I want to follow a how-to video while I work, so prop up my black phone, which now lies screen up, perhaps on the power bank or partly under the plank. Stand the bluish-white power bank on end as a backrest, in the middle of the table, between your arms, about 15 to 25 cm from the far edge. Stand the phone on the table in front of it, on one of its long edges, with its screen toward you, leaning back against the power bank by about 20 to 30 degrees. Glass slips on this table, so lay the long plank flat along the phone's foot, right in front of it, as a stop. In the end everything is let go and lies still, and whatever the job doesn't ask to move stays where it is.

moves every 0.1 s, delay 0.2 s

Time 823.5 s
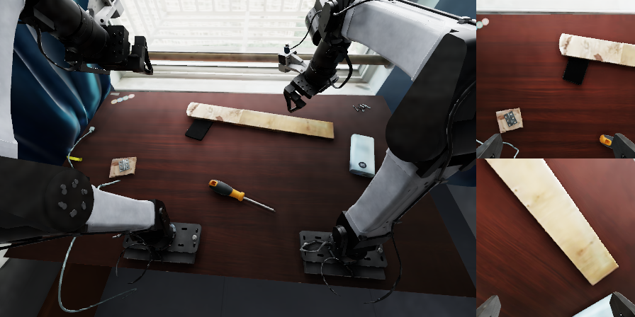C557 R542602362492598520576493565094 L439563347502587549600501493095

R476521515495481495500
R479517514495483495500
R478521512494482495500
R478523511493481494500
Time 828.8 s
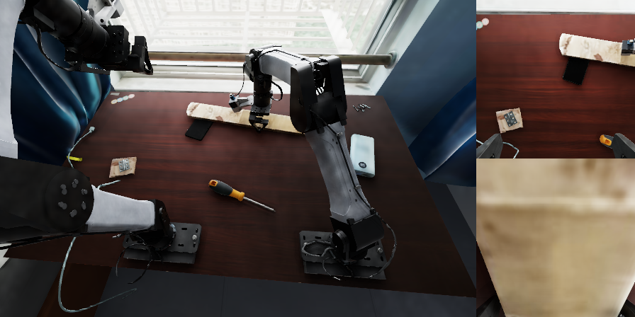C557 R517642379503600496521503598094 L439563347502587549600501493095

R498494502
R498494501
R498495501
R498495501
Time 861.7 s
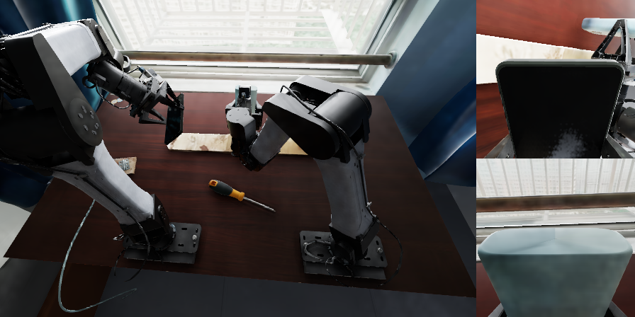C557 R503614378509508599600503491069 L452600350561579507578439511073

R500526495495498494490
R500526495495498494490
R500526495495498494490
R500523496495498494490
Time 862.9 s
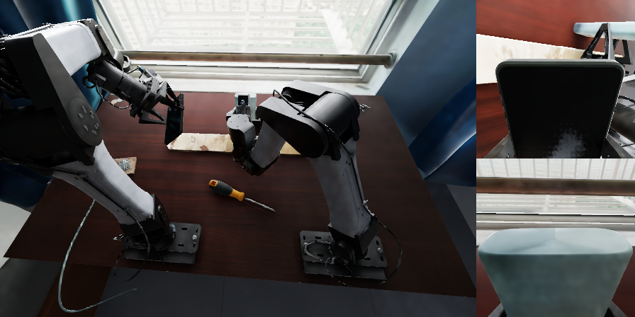C557 R503621377507512599600498493069 L452600350561579507578439511073

R500502500
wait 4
R500502500500500500526
R500502500500500500526
R500502500500500500523
R501505500
R501507500498500498500
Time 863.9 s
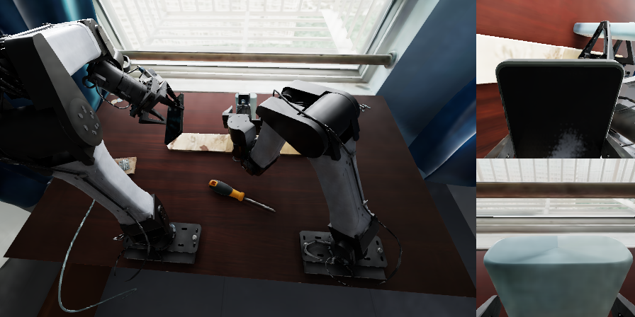C557 R503620377507510599600500493094 L452600350561579507578439511073

R501507500498500497500
R500507497498500497500
R500506494498500498500
R500505484498500498500
R500504474498501498500
R504498463496498499500
R508486459496496502500
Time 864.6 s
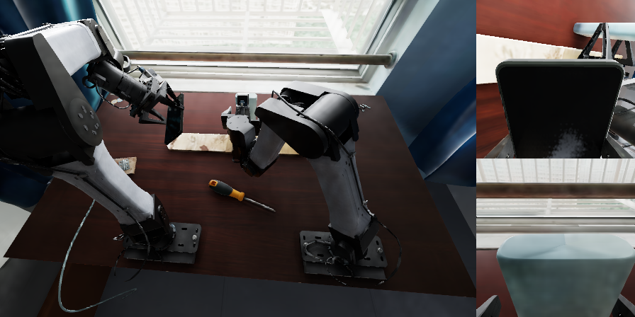C557 R501621375506511599600499494094 L452600350561579507578439511073

R511480467497496504500
R513482477495492506500
R514491484491486505500
R517496486487481504500
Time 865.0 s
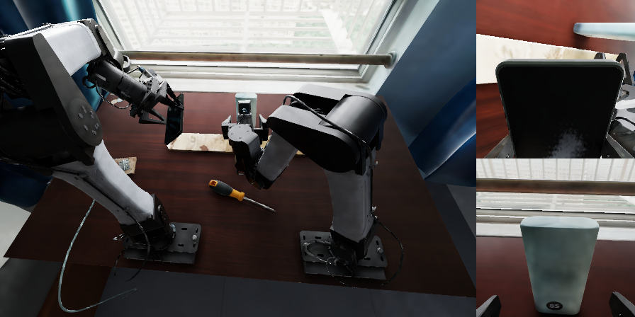C557 R502616364500513599600500500094 L452600350561579507578439511073

R516495489486479505500
R512497488485476506500
R508503486484474505500
R508507483483473504500
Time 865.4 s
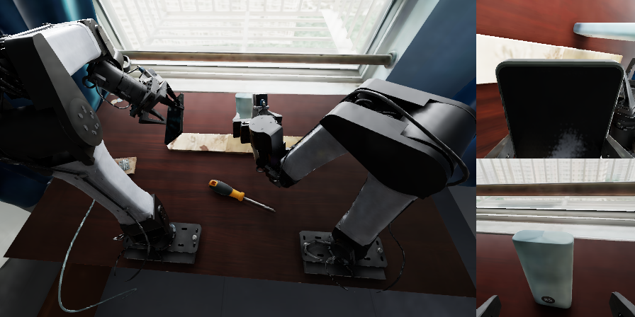C557 R508610361484520597599507515094 L452600350561579507578439511073

R506508481482472504500
R505508479481471504500 L504501500501498499490
R504507477481470505500 L507501501501496499490
R503506476481470505460 L518502502502491497490
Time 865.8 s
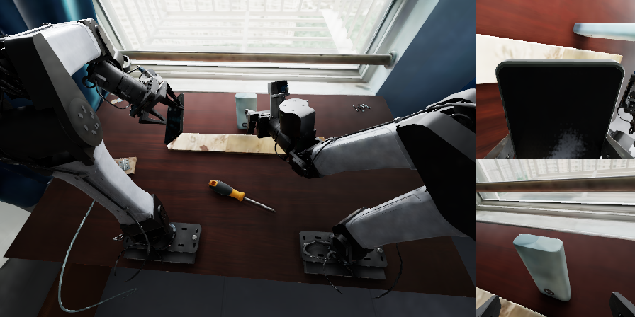C557 R514606360463528589593517533094 L452600350561579507578439511073

R502500477483469506460 L527500503504486496490
R501495477484469506470 L538497506507480494490
R502493476485469507490 L543494512509476493490
R502492474485469507495 L544494517510472491490
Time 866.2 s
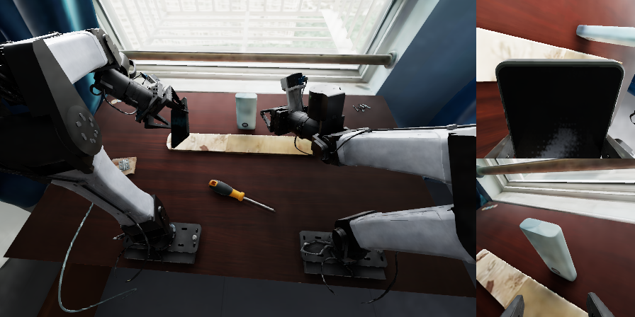C557 R520605357443538573582529549053 L456603348560579511577439519073

R504493473485469508500 L543494523510470490490
R505496472483469508500 L542494525510469490490
R506499470482469508500 L539493529511468491490
R505498468482472509500 L537491531512466492490
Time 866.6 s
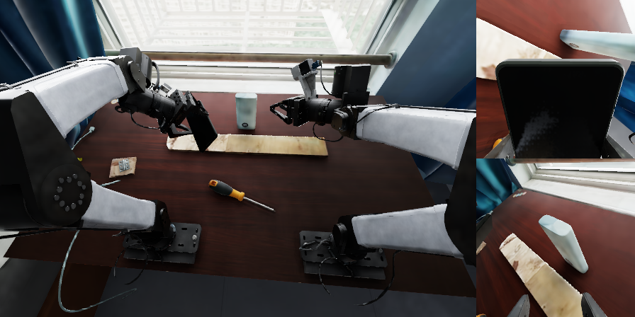C557 R524599356425540553566538564046 L471605346561575526567434533073

R504497467483474509500 L535489533514464492490
R499499468487481508500 L521485532514471494490
R497499471489486508500 L518482533514472493490
R497499474491490507500 L515480533515473493490
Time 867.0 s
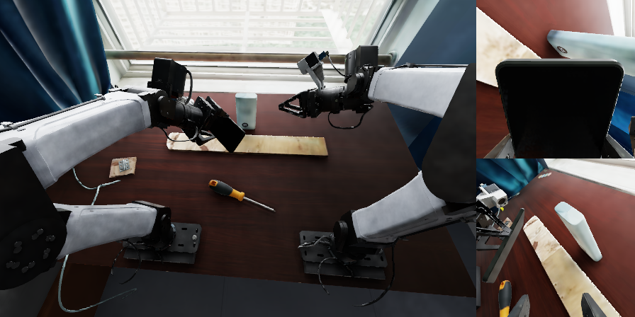C557 R528598354414542530549548573046 L486608346556573540556431547073

R499497482492493506500 L518482528515475494490
R499496487494495506500 L514483523513481494490
R499497488494497505500 L509483524513482494490
R498497490494498505500 L507484524512483495490
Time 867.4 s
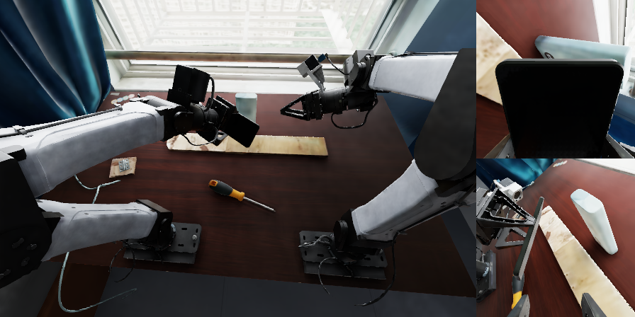C557 R528598350411542519541552575046 L493608349549569553545428553073

R498497492495499505500 L509486520512484496490
R499497493495499505500 L511485518512487495490
R499498495496500504500 L508484518512487495490
R499499496497500503500 L505483518512489495490
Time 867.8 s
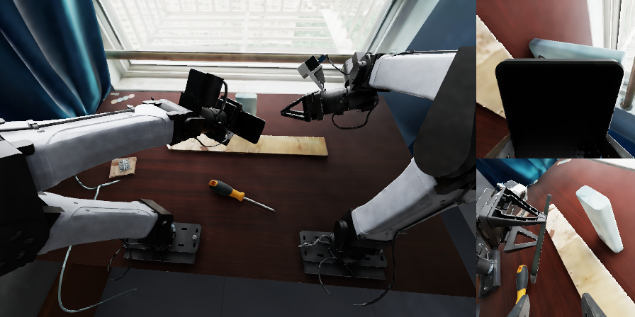C557 R528598349410541517539554575046 L496608351544568559538426556073

R499499498 L506484517511489496490
L507484516511490496490
L507484515511491496490
L505482515511492496490
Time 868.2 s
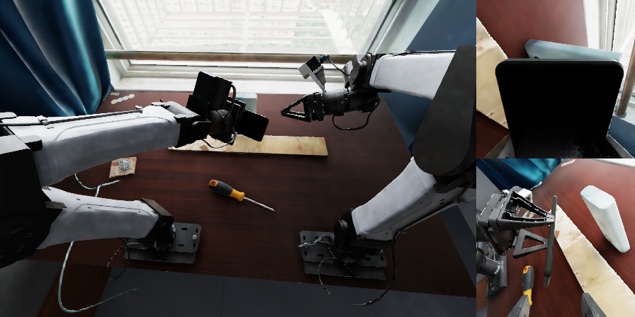C557 R527597348409538516537557573046 L498609352540566564533425557073

L503480516511493495490
L502480515511494496490
L502481515511495496490
L502481514510496496490
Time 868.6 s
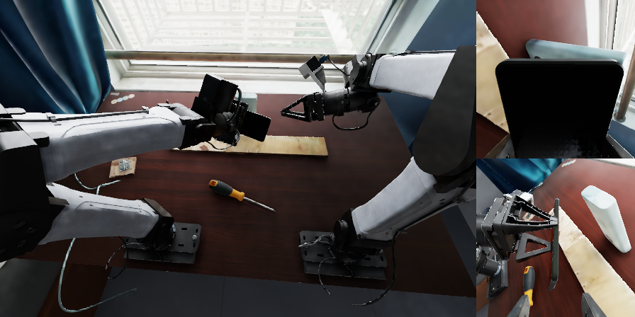C557 R527597347409538516536558573046 L499609352537566565531425558073

L503481513510496496490
L503483512509497497490
L503485509508498497490
L503488507506499497490
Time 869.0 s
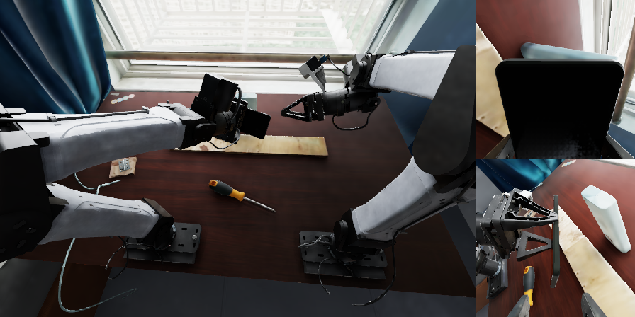C557 R527597347409538516536558573046 L499608354536563568529423557073

L502492504504499498490
L501496502
hold
hold
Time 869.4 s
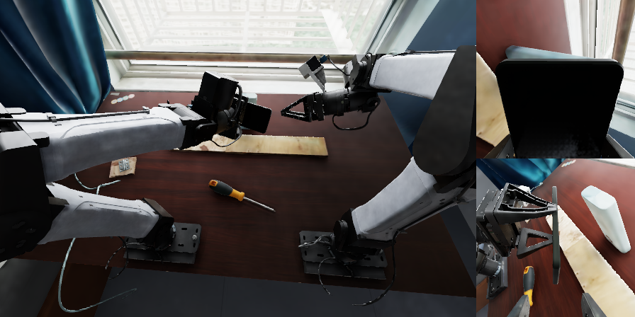C557 R527597347409538516536558573046 L500605356536559573526419552073

hold
L500501498
L500502498
hold
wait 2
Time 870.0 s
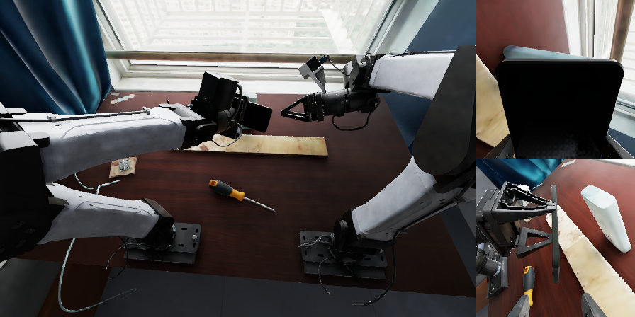C557 R527597347409538516537558573046 L500605356536558573526419552073

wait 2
R497502501
R493503501
R483506503
R476507505
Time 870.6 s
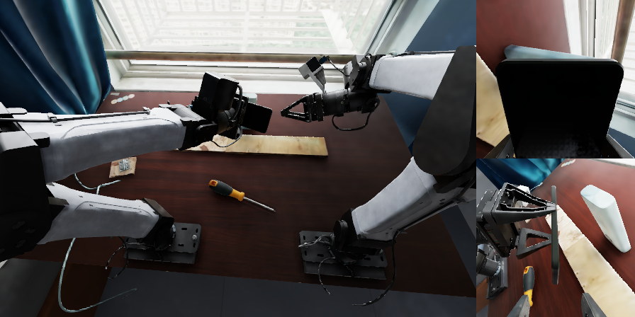C557 R527598347409538516537558573046 L500605356536558573526419552073

R477505506
R481500509504500499500
R485497511505501499500
R486497509505501499500
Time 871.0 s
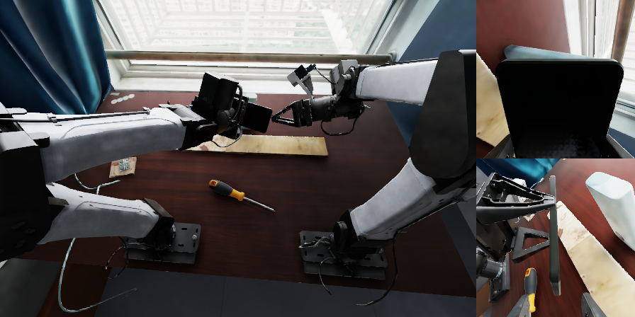C557 R521602347408538513535562570046 L500605356536558573526419552073

R487498507505501499500
R489497507505501499500
R491495507505501499500
R491495506505500499500
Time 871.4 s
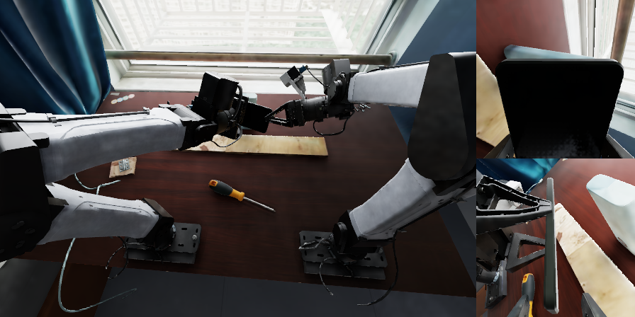C557 R517604348408538513536562570046 L500605356536558573526419552073

R490496505505500499500
R490497505504500499500
R493497504504500499500
R496496504504501499500
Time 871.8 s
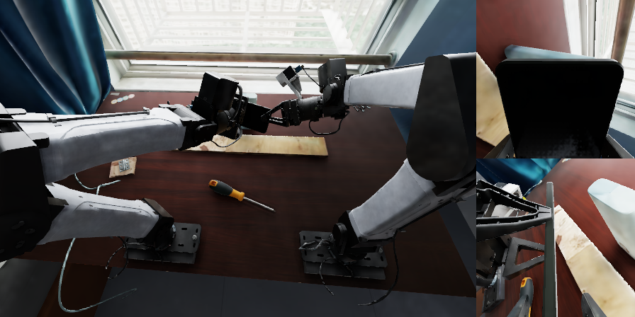C557 R514604349408538514536561571046 L500605356536558573526419552073

R498496503504501499460
R498496503504500499460
R498495503504500499475
R499495504503501498492
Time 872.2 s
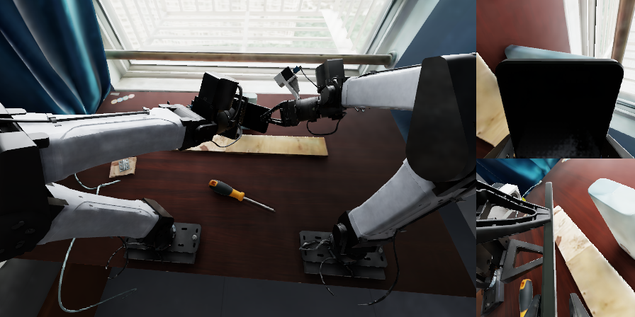C557 R513604349408538514536561571017 L500605356536558573526419552073

R499496504503501498493
R500496504502501498493
R500496504
R500497504
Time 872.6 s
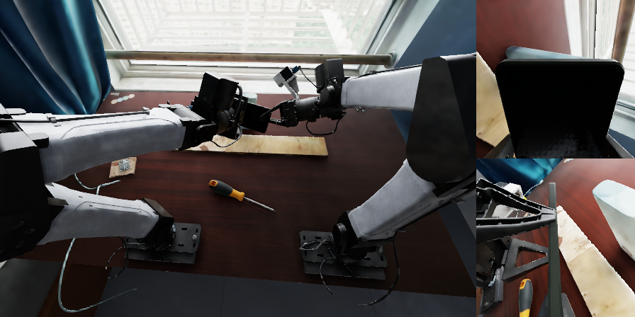C557 R513604349408538514535559572008 L500605356536558573525419553073

R500497504
R500497504
R500497503
R500497503
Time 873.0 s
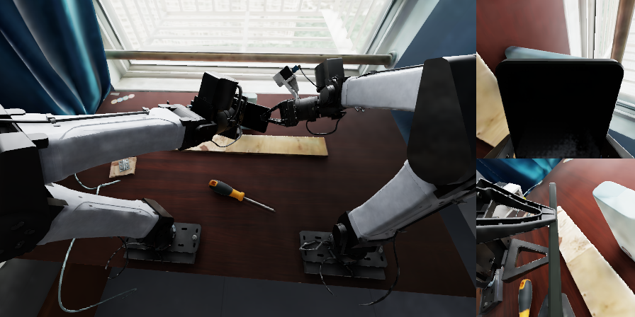C557 R513604349409538514536559572008 L499605356536558573525419553073

R501498502
R501499502 L501501499
L501502499
L501502498499502501522
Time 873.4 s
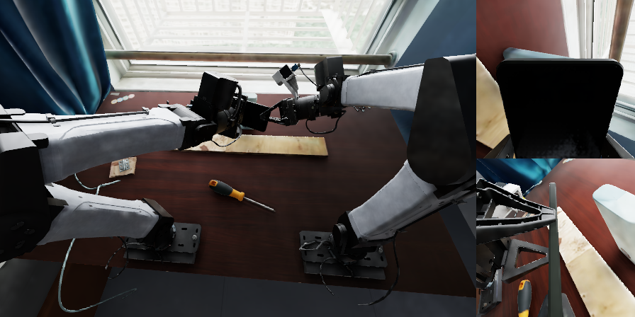C557 R513603350409538514536558573008 L499604357535557574524418552073

L501502498499502501522
L501502498499502501520
R498497496501498504493 L498502500
R496495495502497505493 L497502501
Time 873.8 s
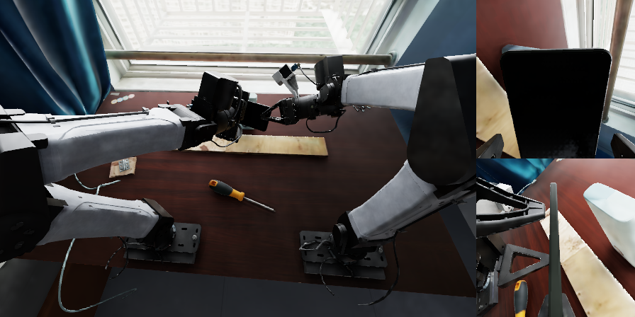C557 R514604351411542517540558571008 L500604356537557573526418551093

R496495495502496505493 L497502501
R496496494501496504493 L496500499
R497497494500497504493 L496499497
R498499495500498503493 L493493490
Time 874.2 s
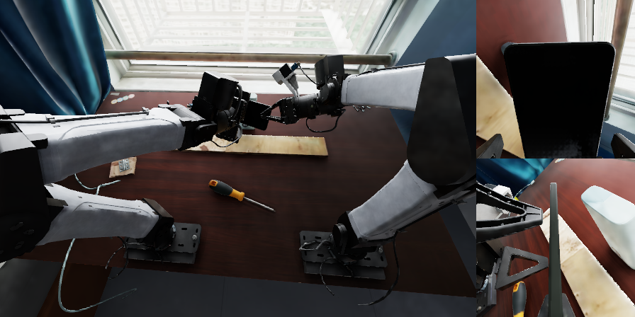C557 R514604352411542517541557571008 L501604356538557572527418551094

R499500496 L490488484
R500503498501498500493 L481484478
R500503501502498499493 L473484475498498501500
R501504502502498499493 L471491476496497502500
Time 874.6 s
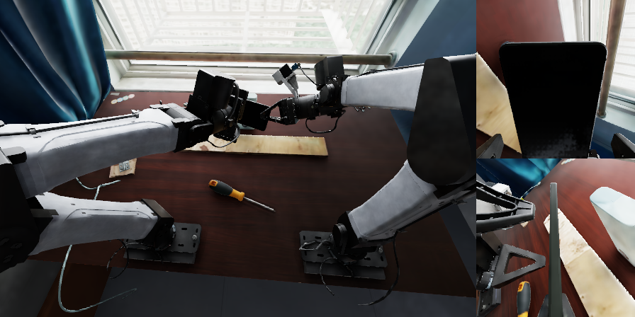C557 R513603350409538515537558573008 L499600353539556573526417550094

R502508506503496498493 L465499481495498503500
R502512510505494498493 L458505487493498504500
R503512512506493497493 L458507490494499505500
R504513513508492497493 L460506489494501504500
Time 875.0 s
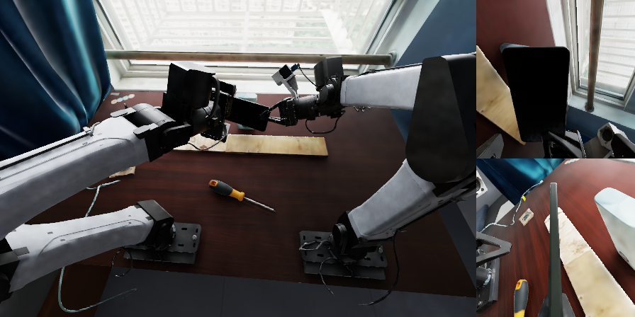C557 R513604351409538514534555576008 L491590348539552576522415547094

R504513513509490497493 L462504488494503504500
R504514513509490497493 L465503489494504503500
R504518513510488496493 L467499488495505502500
R504520512511486496493 L469493488496506501500
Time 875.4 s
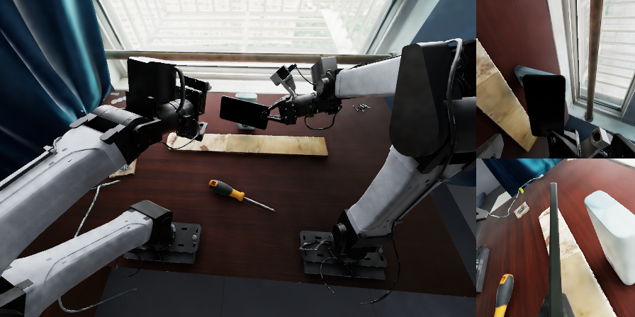C557 R514608356409539510529546584008 L476588347534555577522416550094

R503516508508489496493 L480494490497506501500
R504518507508489496493 L490497491497507500500
R505520507508488496493 L497500492497507500500
R505518507506490496493 L497500494498505500500
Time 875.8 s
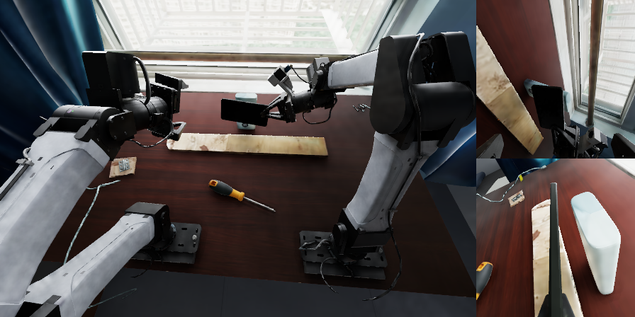C557 R514612361409541505521534592008 L464586345532556576522417552094

R505522504503492496493 L498499497
R505521498500494496493 L501500498
R504521500499495496493
R504521501497497496493
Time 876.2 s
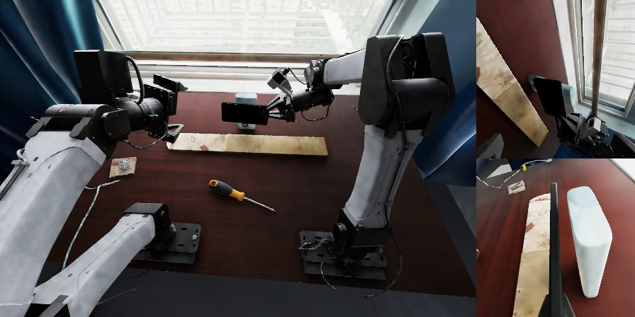C557 R515616365409542501511522597008 L463586343536558573526418552094

R504520500496498495493
R504517499496498495493
R504517498495499496493
R504517498494500496493
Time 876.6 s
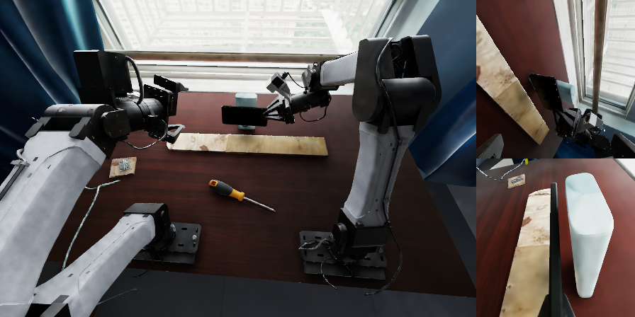C557 R515620366409542499507518598008 L463586343537558573526418551094

R505519497493500496493
R505518498493501496493
R504516498493501496493
R504512498494501496493
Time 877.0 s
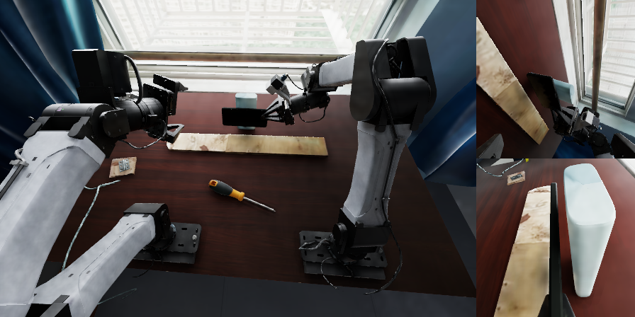C557 R515622367409542498506517598008 L463586343537557573526418551094

R504511497494501496493
R504511497493501496493
R504511496493501496493
R503510496493501496493
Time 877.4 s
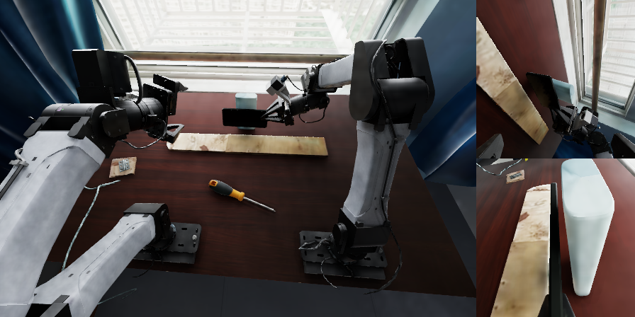C557 R515623367410543499506516598008 L463586343537557573526418551094

R502507496494500497493
R501503498496500498493
hold
hold
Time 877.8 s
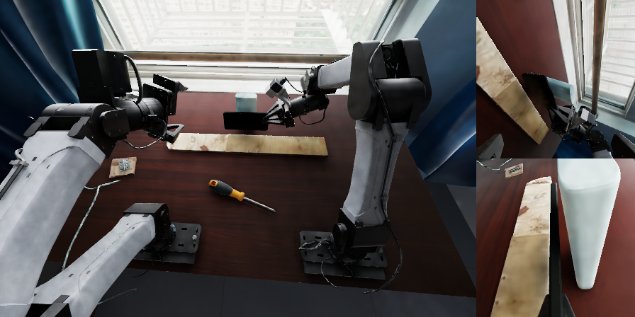C557 R516626366411545497507520598008 L463586343537557573526418551094

hold
hold
hold
R500500500
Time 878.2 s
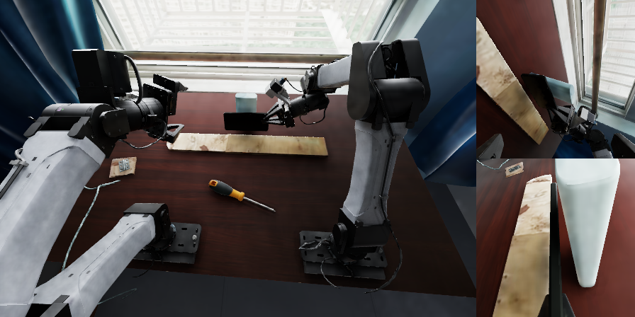C557 R516626366411546496507522597008 L463586343537557573526418551094

R500501500
R500504500
R500507501502500501493
R500510501
R500512500501500500493
R500512499
R500513497498500501493
R500514496
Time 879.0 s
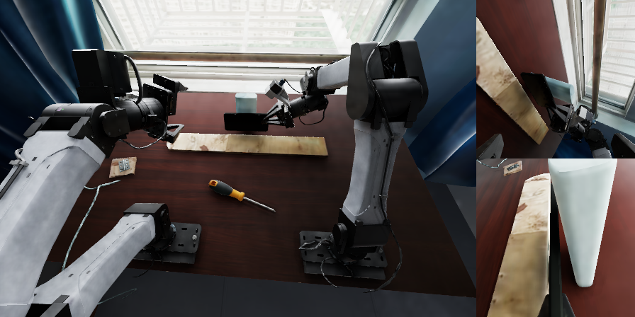C557 R516627367411546497507521598008 L463586343537557573526418551094

R500513496497500501493
R500512496497500501493
R500511496497500501493
R500510496
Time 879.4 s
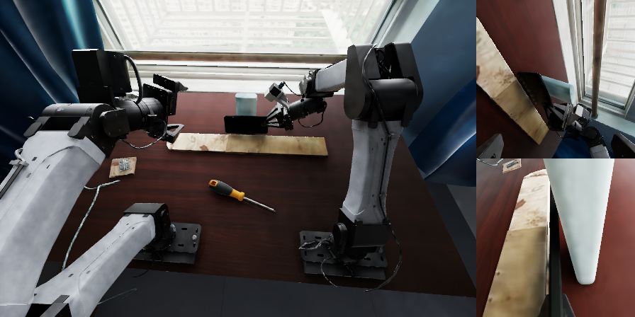C557 R516630367411546496507523597008 L463586343537557573526418551094

R500510497
R500510497
R499511497
R500512497
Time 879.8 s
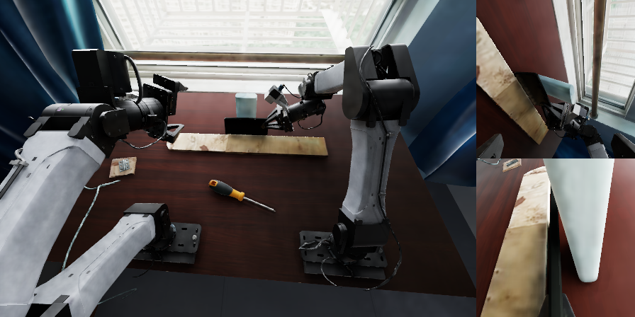C557 R516632366411546495507525597008 L463586343537557573526418551094

R500511496
R500511496
R500510495
R500510495
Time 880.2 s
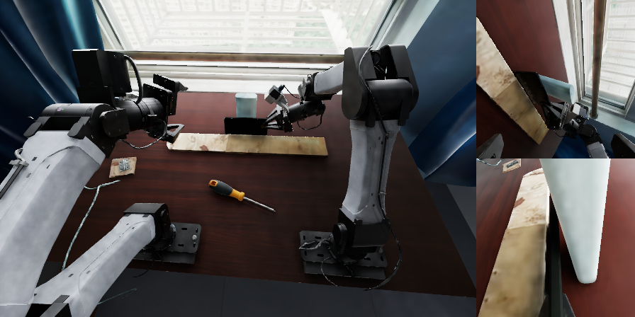C557 R516632367411545495507525597008 L463586343537557573526418551094

R500511495
R500500500500500500493
R500500500
hold
hold
